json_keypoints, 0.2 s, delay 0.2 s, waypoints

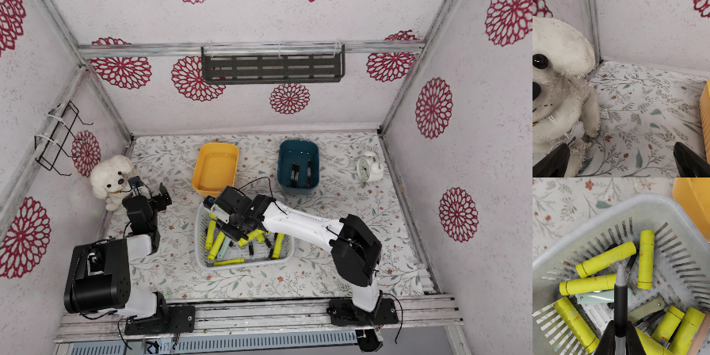R 251 101 128, 24 42 -88, 86 -51 -1, 9. L 395 383 130, 91 27 -30, 29 -96 1, 92. Camera -113 1 951, 55 -3 -83, -4 -100 1
{"right": {"points": [222.9, 50.5, 233.5, 238.8, 108.5, 128.6, 264.1, 93.6, 128.3]}, "left": {"points": [285.5, 350.5, 166.5, 411.3, 329.7, 130.8, 378.7, 436.9, 129.2]}}

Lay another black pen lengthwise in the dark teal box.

{"right": {"points": [310.2, -32.2, 255.4, 347.7, 2.2, 146.3, 359.2, -14.2, 146.9]}, "left": {"points": [285.5, 350.6, 166.6, 411.4, 329.8, 130.9, 378.7, 437.0, 129.4]}}
